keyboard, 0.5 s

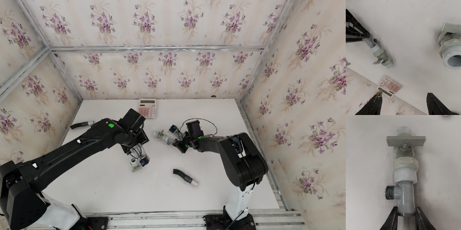R 19 765 437, -61 71 35, 52 2 86, 25. L -147 627 355, 17 92 36, -83 33 -45, 62. Camera 791, 1 77 64, 100 -1 0

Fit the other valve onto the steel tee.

R> x25 L> a12 f14 s50 i6 j18
